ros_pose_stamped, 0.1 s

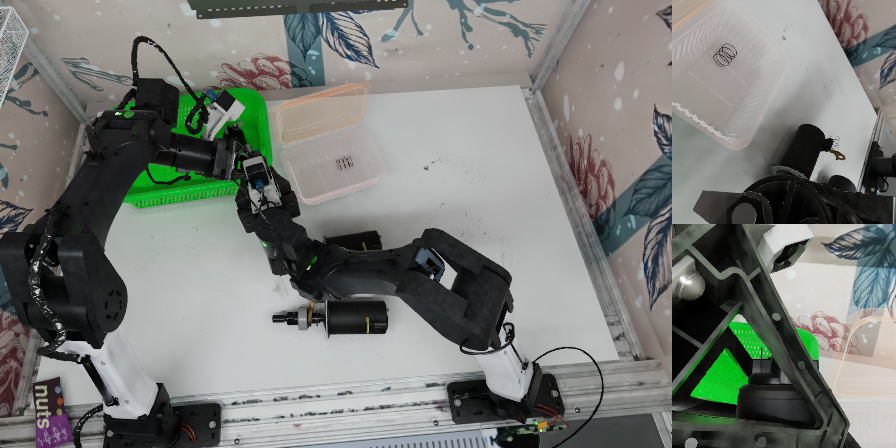R 399 110 185, 96 27 -7, 27 -96 2, 50. L 413 115 199, 8 -81 -58, -54 -52 66, 57. Camera -43 -7 847, 45 -3 -89, -8 -100 -1
right_pose: {position: {x: 0.3986, y: 0.1097, z: 0.1847}, orientation: {x: -0.722, y: -0.108, z: -0.678, w: 0.086}}
right_gripper: {position: 0.0499}
left_pose: {position: {x: 0.4126, y: 0.1155, z: 0.1994}, orientation: {x: 0.857, y: -0.231, z: 0.162, w: 0.430}}
left_gripper: {position: 0.0574}

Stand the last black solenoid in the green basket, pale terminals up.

right_pose: {position: {x: 0.3986, y: 0.1096, z: 0.1854}, orientation: {x: -0.722, y: -0.110, z: -0.677, w: 0.087}}
right_gripper: {position: 0.0072}
left_pose: {position: {x: 0.4137, y: 0.1157, z: 0.2002}, orientation: {x: 0.856, y: -0.232, z: 0.167, w: 0.432}}
left_gripper: {position: 0.0160}
